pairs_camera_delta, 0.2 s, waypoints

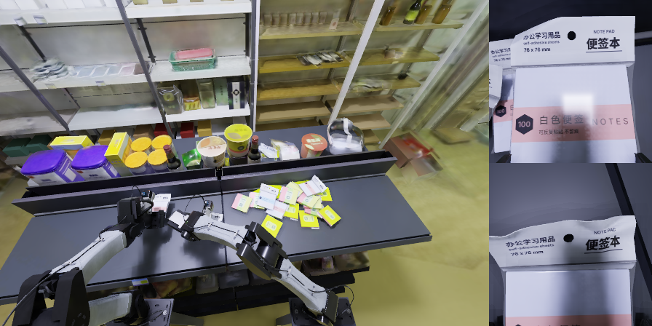R -155 282 858, 10 23 97, 99 11 -13, 92. L -381 223 842, 0 3 100, 100 -1 0, 76. Camera 854, -1 -65 -76

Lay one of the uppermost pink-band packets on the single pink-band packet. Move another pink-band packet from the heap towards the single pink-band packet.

R: position x=-2 y=-3 z=-3 rotation rx=-0.1 ry=+0.0 rz=-0.1 grip=+1 | L: position x=-1 y=+3 z=+3 grip=-41
